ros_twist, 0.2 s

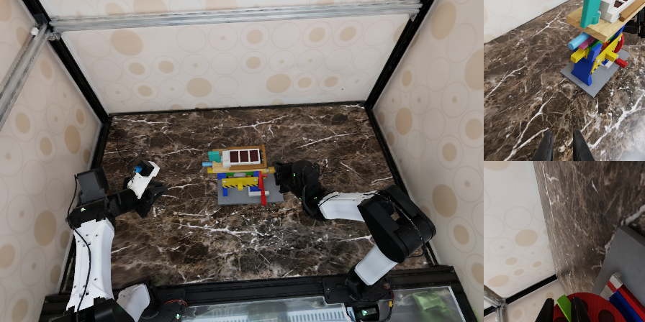R 391 -107 96, 83 36 -43, -48 5 -88, 14. L 278 253 201, 57 -63 -53, -74 -67 0, 19. Camera -113 46 927, 54 -4 -84, -7 -100 0

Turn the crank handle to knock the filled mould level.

right_twist: {linear: {x: 0.011, y: 0.015, z: 0.015}, angular: {x: 0.07, y: -0.13, z: 0.03}}
right_gripper: {position: 0.013}
left_twist: {linear: {x: 0.000, y: 0.000, z: 0.000}, angular: {x: 0.00, y: 0.00, z: 0.00}}
left_gripper: {position: 0.019}
